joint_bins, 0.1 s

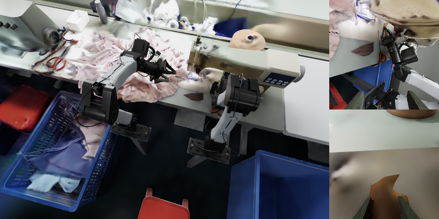R joints 1 108 28 47 3 2, 406 -214 13, 84 -4 -54, -5 -100 0, 39. L joints -2 72 51 -42 54 -34, 264 65 191, 24 -82 -51, 16 -49 86, 60. Camera -206 -34 833, 40 11 -91, 26 -97 0

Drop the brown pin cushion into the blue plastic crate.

127 124 124 129 127 128 0 128 128 128 128 128 128 165
